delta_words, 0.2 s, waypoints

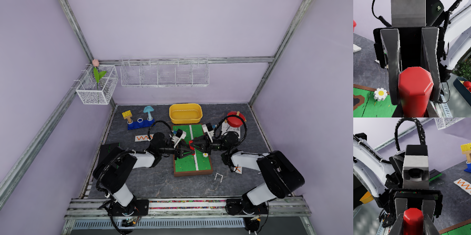R 74 653 369, -100 -7 1, -2 48 88, 19. L 77 692 348, 100 3 -7, -5 -46 -88, 20. Camera 877, -1 77 64, 100 1 0

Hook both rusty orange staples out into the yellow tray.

R right 0 tipright 1 open 23 L left 1 up 1 near 1 tipaway 0 close 20
